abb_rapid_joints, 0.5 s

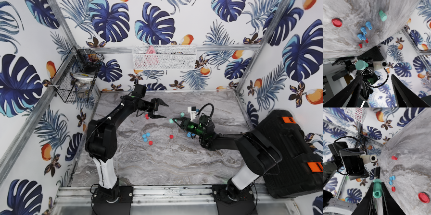R joints 29 95 35 52 -29 63, 345 -28 178, 54 83 -12, 27 -31 -91, 17. L joints -19 109 89 -36 56 -96, 383 28 217, 4 -88 -46, 84 -22 49, 65. Camera -130 45 881, 63 0 -77, -1 -100 -2
T_ROB_R: MoveAbsJ [28.5,94.6,34.6,52.4,-28.7,62.6], vmax, fine, tool0;
T_ROB_R: g_MoveTo 16.7;
T_ROB_L: MoveAbsJ [-18.9,108.8,89.5,-36.2,56.5,-95.9], vmax, fine, tool0;
T_ROB_L: g_MoveTo 65.3;

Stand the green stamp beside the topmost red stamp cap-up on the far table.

T_ROB_R: MoveAbsJ [27.9,97.4,35.6,70.1,-23.7,78.8], vmax, fine, tool0;
T_ROB_R: g_MoveTo 8.5;
T_ROB_L: MoveAbsJ [-19.7,108.2,89.7,-35.1,57.7,-97.1], vmax, fine, tool0;
T_ROB_L: g_MoveTo 65.6;
